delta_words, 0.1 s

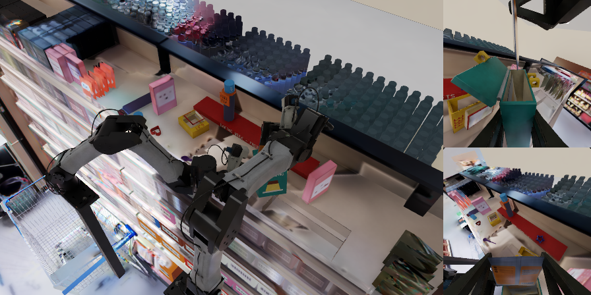R 158 733 710, -17 48 86, 98 19 9, 77. L 121 870 646, 98 1 19, 18 -37 -91, 36. Camera 1023, 0 75 66, 100 0 0

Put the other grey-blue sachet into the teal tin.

R left 1 down 4 near 9 tipaway 1 tipleft 1 close 5 L close 36
